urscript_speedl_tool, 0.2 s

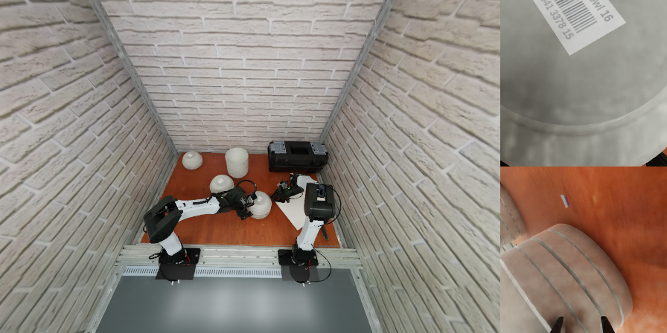R 151 815 416, -78 62 -6, 61 73 -31, 24. L -4 812 356, 56 80 24, 41 -1 -91, 93. Camera 877, 1 77 64, 100 -1 0

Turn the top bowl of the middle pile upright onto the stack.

speedl(in_tool([-0.046, -0.042, -0.023, 0.17, -0.08, 0.16]), a=5) # right
rq_move(188) # right
speedl(in_tool([-0.017, 0.002, -0.021, -0.07, -0.21, -0.04]), a=5) # left
rq_move(0) # left
